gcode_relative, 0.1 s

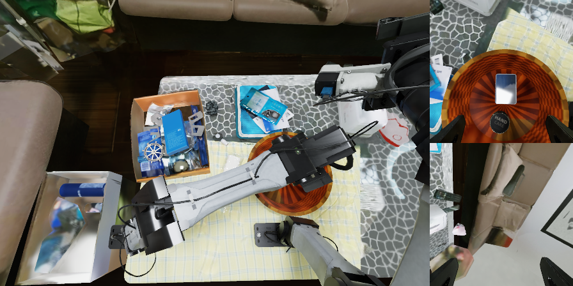R 314 -283 466, 90 -16 -41, 44 29 85, 92. L 196 -261 185, 21 -51 -84, -93 -38 -1, 92. Camera 54 1 736, 34 -1 -94, -1 -100 1

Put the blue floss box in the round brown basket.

T1 G91 G1 X0.0 Y0.0 Z0.0 A0.0 B0.0 C0.0 S92.2
T2 G91 G1 X0.0 Y0.0 Z0.0 A0.0 B0.0 C0.0 S92.2
